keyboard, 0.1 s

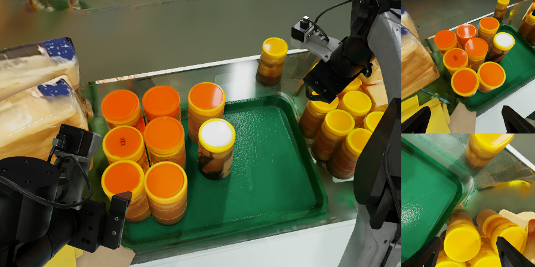R 248 586 489, -12 95 30, 71 -13 69, 74. L -148 486 211, 22 66 71, 95 0 -30, 92. Camera 728, 0 85 53, 100 0 0

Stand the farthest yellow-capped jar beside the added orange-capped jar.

R> f1 x1
